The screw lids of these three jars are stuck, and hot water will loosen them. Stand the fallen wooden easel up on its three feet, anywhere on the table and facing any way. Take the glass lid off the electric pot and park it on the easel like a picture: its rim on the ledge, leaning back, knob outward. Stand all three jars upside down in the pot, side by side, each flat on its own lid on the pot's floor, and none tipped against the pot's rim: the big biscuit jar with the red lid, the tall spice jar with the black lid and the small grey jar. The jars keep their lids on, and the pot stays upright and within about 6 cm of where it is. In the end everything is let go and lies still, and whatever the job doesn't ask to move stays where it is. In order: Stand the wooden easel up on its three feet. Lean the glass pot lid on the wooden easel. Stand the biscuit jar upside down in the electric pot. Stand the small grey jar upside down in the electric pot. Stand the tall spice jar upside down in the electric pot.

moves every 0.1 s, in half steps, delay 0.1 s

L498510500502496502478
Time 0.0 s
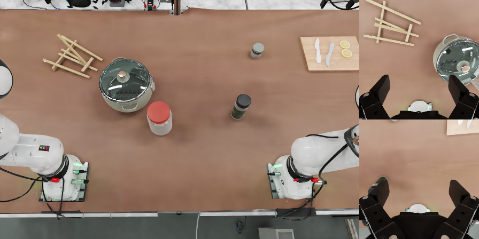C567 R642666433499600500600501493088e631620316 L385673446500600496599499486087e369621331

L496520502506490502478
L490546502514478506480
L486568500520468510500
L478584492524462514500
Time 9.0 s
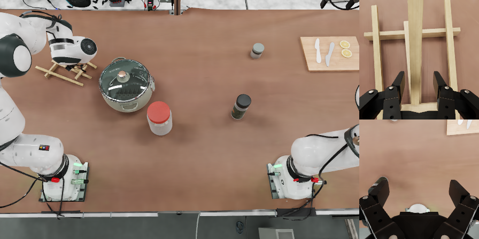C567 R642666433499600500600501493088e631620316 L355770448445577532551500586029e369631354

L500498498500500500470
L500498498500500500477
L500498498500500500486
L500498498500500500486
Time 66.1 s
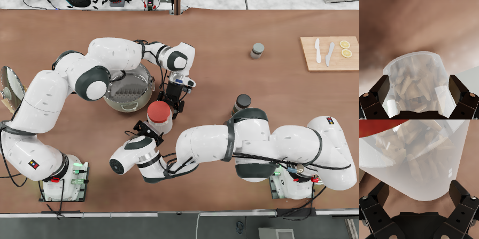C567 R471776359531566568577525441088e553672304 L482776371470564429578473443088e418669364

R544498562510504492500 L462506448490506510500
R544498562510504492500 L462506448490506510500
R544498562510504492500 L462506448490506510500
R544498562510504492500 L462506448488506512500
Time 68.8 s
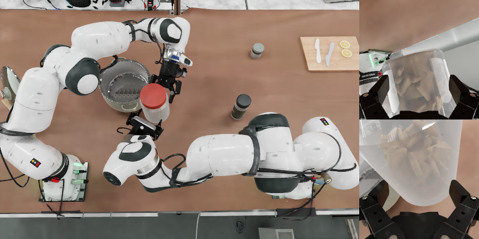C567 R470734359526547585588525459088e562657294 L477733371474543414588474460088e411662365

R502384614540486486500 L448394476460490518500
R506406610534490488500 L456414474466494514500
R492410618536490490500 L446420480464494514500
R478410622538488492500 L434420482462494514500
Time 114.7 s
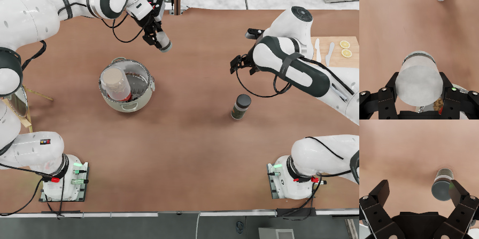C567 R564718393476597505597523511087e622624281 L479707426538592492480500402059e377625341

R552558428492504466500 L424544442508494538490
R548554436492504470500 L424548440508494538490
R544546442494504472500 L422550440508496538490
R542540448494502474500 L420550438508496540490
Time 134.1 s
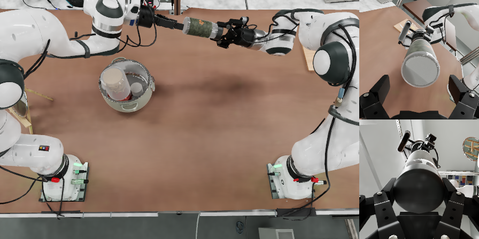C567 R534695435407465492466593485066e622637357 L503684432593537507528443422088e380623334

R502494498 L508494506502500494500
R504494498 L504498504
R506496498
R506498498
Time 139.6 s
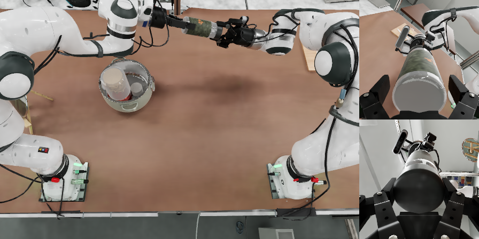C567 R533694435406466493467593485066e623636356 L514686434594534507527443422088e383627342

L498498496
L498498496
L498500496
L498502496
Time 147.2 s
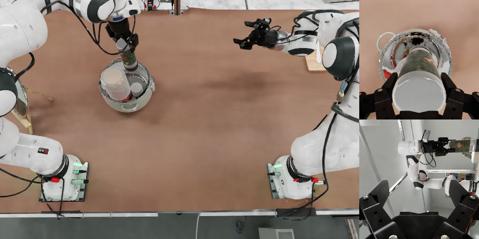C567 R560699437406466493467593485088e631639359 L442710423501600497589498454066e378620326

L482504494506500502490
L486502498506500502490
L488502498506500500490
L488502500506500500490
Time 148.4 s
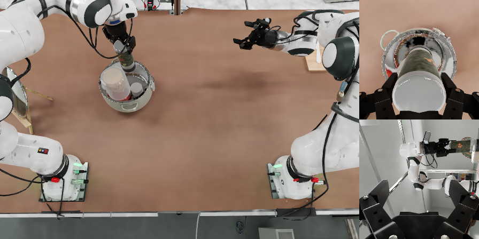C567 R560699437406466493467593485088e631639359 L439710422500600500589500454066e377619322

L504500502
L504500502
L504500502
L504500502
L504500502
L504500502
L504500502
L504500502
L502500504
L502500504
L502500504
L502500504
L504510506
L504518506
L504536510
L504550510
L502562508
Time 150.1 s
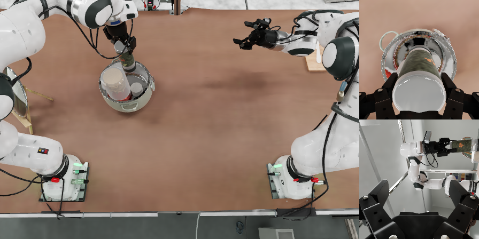C567 R560699437406466493467593485088e631639359 L440713423501600500589499454066e377620323

L498568502
L496570500
L492568496
L490566496502500506490
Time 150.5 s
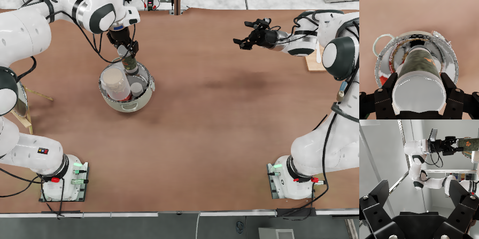C567 R560699437406466493467593485088e631639359 L441722424502600498589497454066e378621327

L490566496504500506490
L490566496504500506490
L492566496504498504490
L492566496502496504490
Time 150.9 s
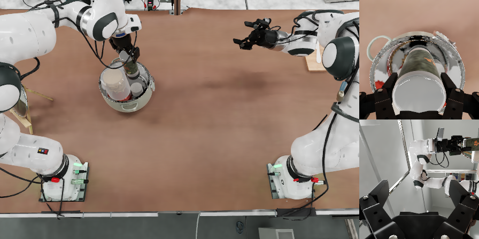C567 R560699437406466493467593485088e631639359 L441731424502600499588498452066e378622330

L492564496502496504490
L490548496504496506490
L492542498504496506490
L492538496504496506490
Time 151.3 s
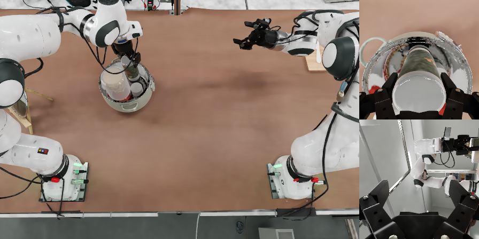C567 R560699437406466493467593485088e631639359 L441738424502600498588497452066e379622333

L492528496504496504490
L492528496504496504490
L490526496504496504490
L490522496502496504490
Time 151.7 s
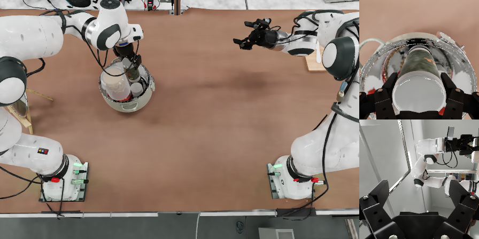C567 R560699437406466493467593485088e631639359 L441742424502600499588498452066e379623335

L490524496502496504490
L490524498504496504490
L490526498504496504490
L490526496504496506490
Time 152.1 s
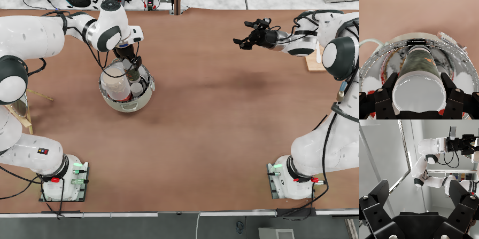C567 R560699437406466493467593485088e631639359 L441744424502600499588497452066e379624336

L490524496502496506490
L492518496502496504490
L494512496504496504490
L492508498504496504490
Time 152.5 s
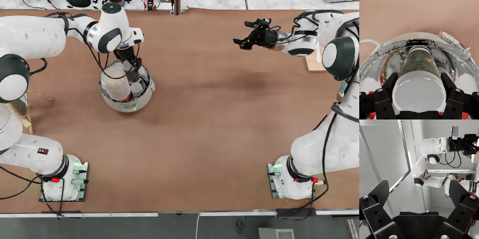C567 R560699437406466493467593485088e631639359 L441747424502600498588498452066e380624337

L492506496504496504490
L492506496504496504490
L492506496504496504490
L492506494502496504490
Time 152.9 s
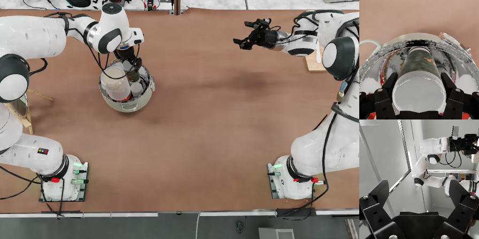C567 R560699437406466493467593485088e631639359 L441747424501600499588499453066e380624338

L492504494
L492504496
L490504496
L490504496
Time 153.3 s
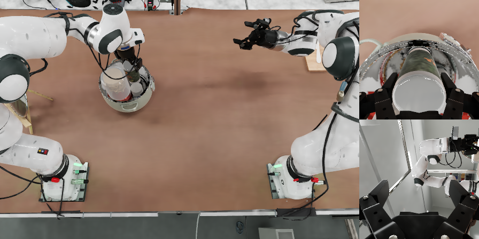C567 R560699437406466493467593485088e631639359 L441747424501600500589499454066e380624337

L492504496500500502522
L492504496500500502522
L490504496500500502522
L492504496500500500514
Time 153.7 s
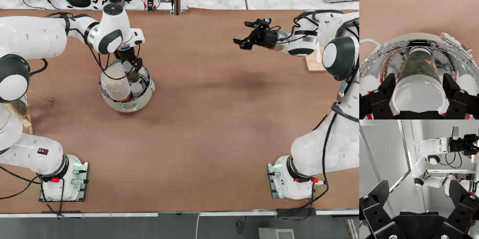C567 R560699437406466493467593485088e631639359 L441747424500600500589500453080e380624337

L496500498
L498496500
L498494500
L498494500
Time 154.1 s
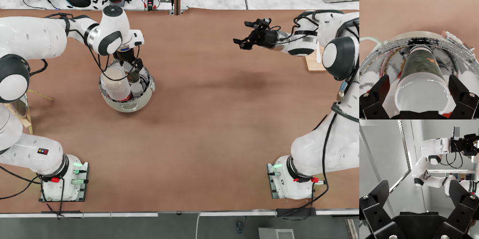C567 R560699437406466493467593485088e631639359 L440748423500600500589500454087e380624337

L500494500
L500494500
L502494498
L502496498
L502492496
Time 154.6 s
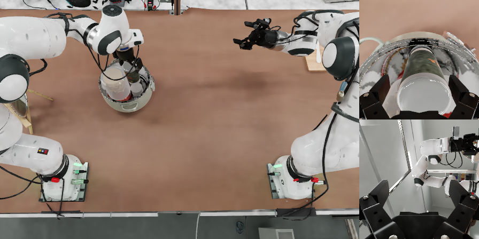C567 R560699437406466493467593485088e631639359 L440748424500600500589500454087e380624337

L502488496
L502474496
L500462496
L500450494
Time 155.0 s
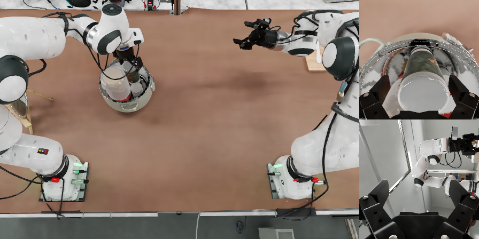C567 R560699437406466493467593485088e631639359 L440746424500600501589501454087e379624336

L500440492
L504430492
L508422494494500498500
L506410490494500498500
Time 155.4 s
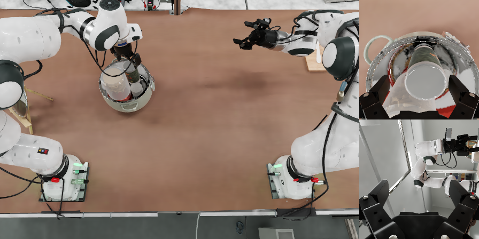C567 R560699437406466493467593485088e631639359 L438736424498600503589503454087e378622330

L504402486494502496500
L492402462494502496500
L478404442492502496500
L462410416494502496500
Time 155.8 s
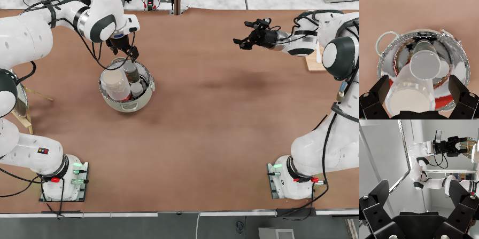C567 R560699437406466493467593485088e631639359 L437724422498600503589503455087e377620323

L448418396494502496500
L436424382496502496500
L430426376
L430428380498502494500
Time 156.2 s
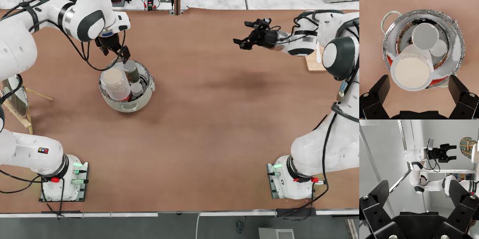C567 R560699437406466493467593485088e631639359 L429710408497600501589503455087e374618304

L436430384498502494500
L452446406498502492500
L470460426498504492500
L490480452496504492500
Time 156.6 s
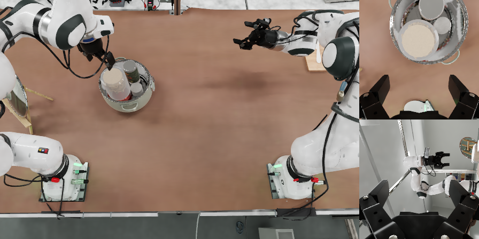C567 R560699437406466493467593485088e631639359 L420702396496600502589504455087e371620287

L504492470494504492500
L512500482494504492500
L514500486492504492500
L516498488492504490500
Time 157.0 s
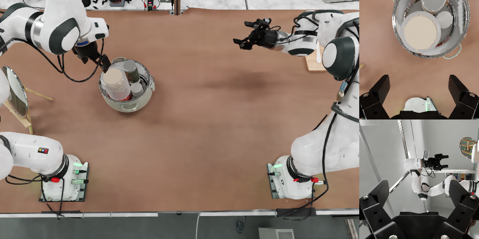C567 R560699437406466493467593485088e631639359 L417700392496600503589505456087e370622281

L516496488494504490500
L514496492494504492500
L510498494496504496500
L506498498
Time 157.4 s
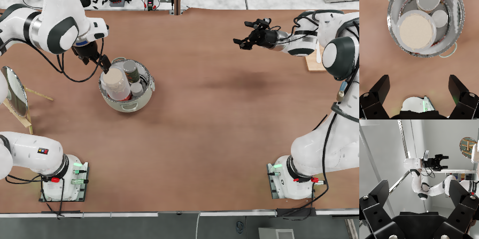C567 R560699437406466493467593485088e631639359 L418700391499600501589501454087e369622281

L504498500
hold
L502498504
L502498504
L502498504
L502498504
L502498504
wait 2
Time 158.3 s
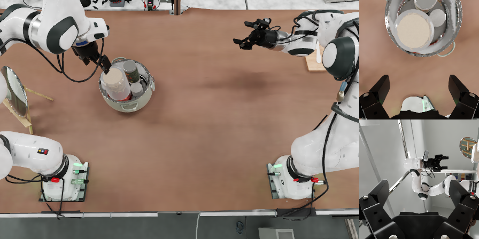C567 R560699437406466493467593485088e631639359 L419700390500600500589500453087e368622281

hold
hold
hold
hold
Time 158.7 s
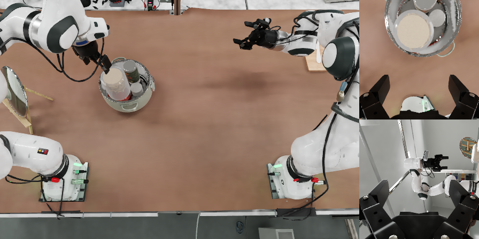C567 R560699437406466493467593485088e631639359 L419700391500600500588500453087e369622282

hold
hold
hold
hold
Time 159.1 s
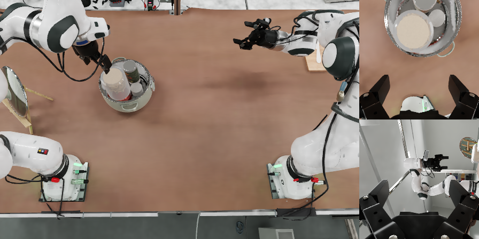C567 R560699437406466493467593485088e631639359 L419700391500600500588500453087e369621282

hold
hold
hold
hold
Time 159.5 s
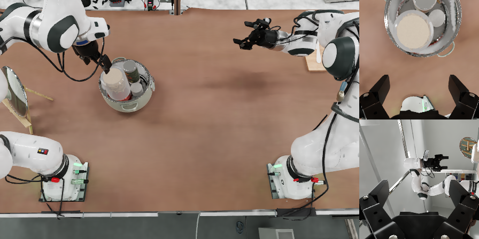C567 R560699437406466493467593485088e631639359 L419700391500600500588500453087e369621282

hold
hold
hold
hold
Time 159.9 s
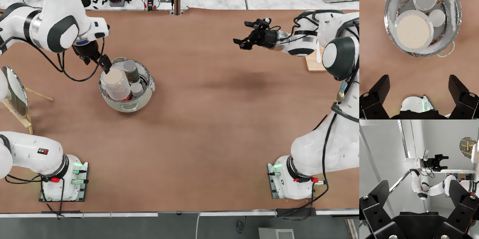C567 R560699437406466493467593485088e631639359 L419700391500600500588500453087e369621282

hold
hold
hold
hold
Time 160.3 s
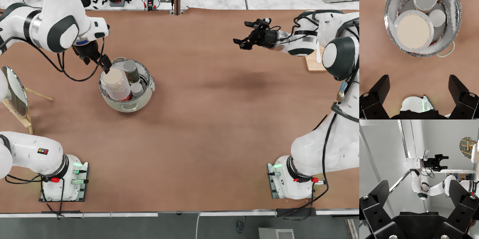C567 R560699437406466493467593485088e631639359 L419700391500600500589500453087e369621282

done
